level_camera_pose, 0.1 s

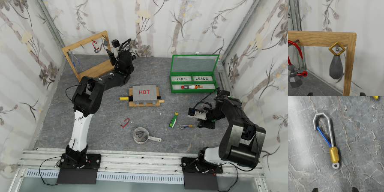R 316 841 349, -30 95 6, 23 2 97, 35. L -176 668 728, -58 -3 81, 81 -3 58, 48. Camera 903, 1 85 53, 100 -1 0
R579710337470595506523502597035 L456667432442497581581497558048

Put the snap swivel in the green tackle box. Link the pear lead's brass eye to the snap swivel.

R578709338463593504510500600036 L455669433441497581581499559048
